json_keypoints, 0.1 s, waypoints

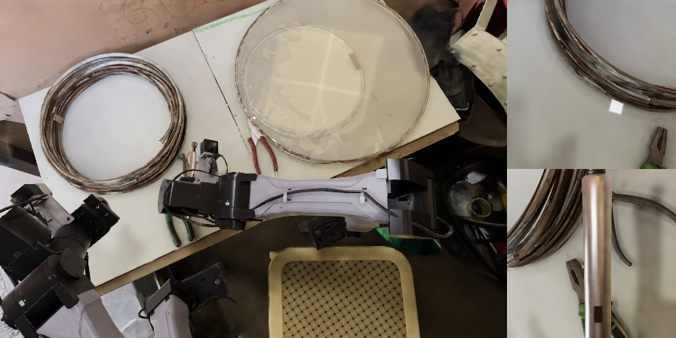R 218 97 129, 44 31 -85, -39 -78 -48, 13. L 241 300 199, 53 7 -84, 27 -96 9, 80. Camera 70 10 796, 19 -9 -98, -42 -91 0
{"right": {"points": [165.3, 60.5, 230.9, 224.1, 110.0, 137.3, 211.3, 84.3, 121.4]}, "left": {"points": [177.5, 291.7, 300.6, 255.0, 252.4, 203.8, 227.7, 348.4, 194.9]}}

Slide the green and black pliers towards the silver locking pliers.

{"right": {"points": [162.1, 92.6, 223.0, 222.7, 137.7, 129.2, 215.2, 122.2, 119.0]}, "left": {"points": [182.9, 310.4, 314.3, 256.0, 273.8, 213.2, 225.8, 369.1, 206.5]}}
